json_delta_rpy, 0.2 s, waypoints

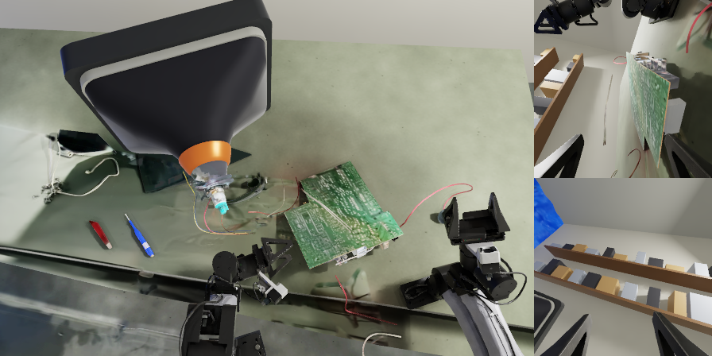R 148 -284 420, 57 15 81, -23 -92 33, 65. L 204 77 131, 5 -100 -8, -23 7 -97, 88. Camera 59 178 1156, 33 -10 -94, -29 -96 0

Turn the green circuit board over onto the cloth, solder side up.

{"right": {"grip": 0.72}, "left": {"position": {"x": -15.6, "y": 8.9, "z": -15.8}, "rotation": {"roll": 1.5, "pitch": 6.1, "yaw": -3.6}}}
